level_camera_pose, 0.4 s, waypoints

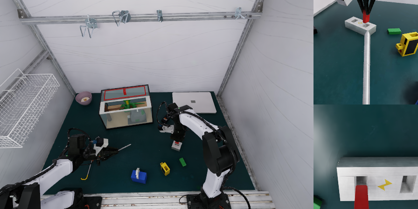R 104 775 428, 1 100 1, 38 -1 92, 12. L -225 731 339, 93 26 25, 26 0 -96, 16. Camera 856, -1 74 67, 100 2 0
R526694357501600501538499592012 L444683335593526525526500404016

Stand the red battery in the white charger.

R526696357501600499539500592000 L444683335593526525526500404000
